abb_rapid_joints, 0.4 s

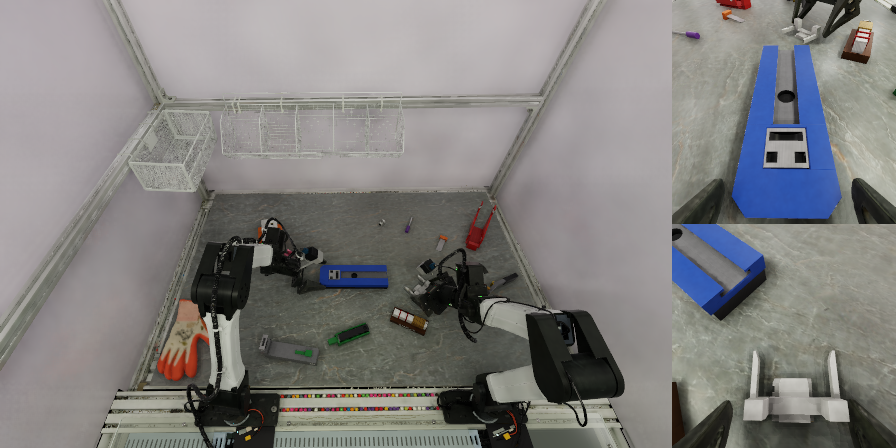R joints 4 83 26 6 -25 -27, 307 -209 25, 53 47 -71, 65 -76 -1, 83. L joints -8 120 67 -22 64 74, 363 102 36, -1 -90 -43, -100 1 0, 89. Camera -118 54 881, 63 0 -78, -1 -100 -1
T_ROB_R: MoveAbsJ [4.2,82.7,25.9,5.9,-24.9,-27.4], vmax, fine, tool0;
T_ROB_R: g_MoveTo 83.2;
T_ROB_L: MoveAbsJ [-7.5,120.4,67.3,-21.5,64.0,74.1], vmax, fine, tool0;
T_ROB_L: g_MoveTo 89.1;

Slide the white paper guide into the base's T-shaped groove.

T_ROB_R: MoveAbsJ [4.6,83.8,26.2,7.3,-23.7,-27.0], vmax, fine, tool0;
T_ROB_R: g_MoveTo 84.4;
T_ROB_L: MoveAbsJ [-8.8,121.8,66.2,-16.9,63.0,71.8], vmax, fine, tool0;
T_ROB_L: g_MoveTo 91.1;
